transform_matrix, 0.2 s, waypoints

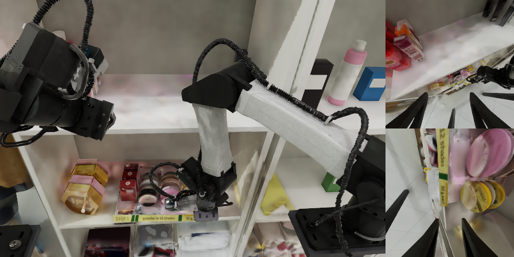R 283 -108 66, 41 -2 -91, 91 -1 41, 40. L 232 144 460, 75 -26 -60, -41 -90 -13, 73. Camera -230 13 769, 79 -11 -60, -10 -99 5
right matrix: 0.012 0.914 0.406 0.283 1.000 -0.007 -0.015 -0.108 -0.011 0.407 -0.914 0.066; gripper: 0.040
left matrix: 0.513 -0.409 0.755 0.232 -0.342 -0.904 -0.258 0.144 0.788 -0.126 -0.603 0.460; gripper: 0.073

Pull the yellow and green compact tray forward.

right matrix: 0.005 0.919 0.393 0.280 1.000 0.001 -0.013 -0.111 -0.012 0.393 -0.919 0.060; gripper: 0.039
left gripper: 0.071
